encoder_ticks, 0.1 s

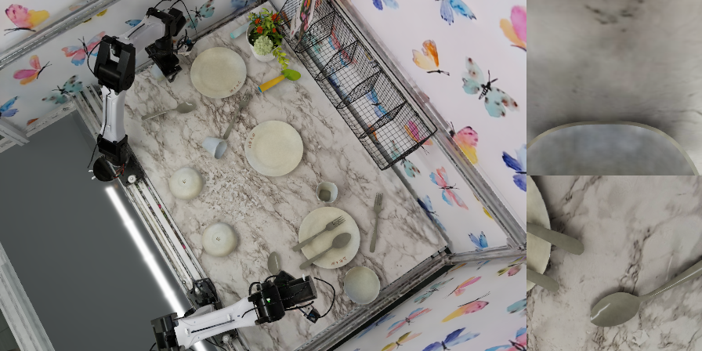R joints -17 72 69 -73 -2 54, 236 -361 191, 25 0 -97, -90 -36 -23, 29. L joints 31 126 95 -72 -6 27, 293 510 30, -26 -2 -96, 6 -100 0, 92. Camera 197 -303 1445, 13 20 -97, 84 -54 0
1857,2872,2834,1220,2022,2668,29,2404,3482,3130,1229,1982,2358,92

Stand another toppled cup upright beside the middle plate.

1857,2872,2834,1220,2022,2668,30,2411,3484,3125,1228,1979,2359,87
